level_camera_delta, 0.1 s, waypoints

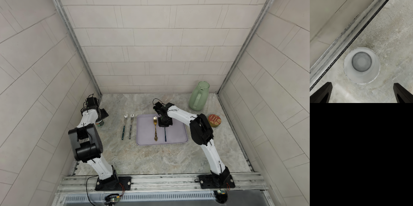R 84 867 498, 3 100 9, -100 3 -3, 4. L -410 785 509, -31 88 37, 76 0 65, 92. Camera 891, 1 76 65, 100 -1 0

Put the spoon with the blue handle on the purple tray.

R497504501500499503496 L499497499501500500501
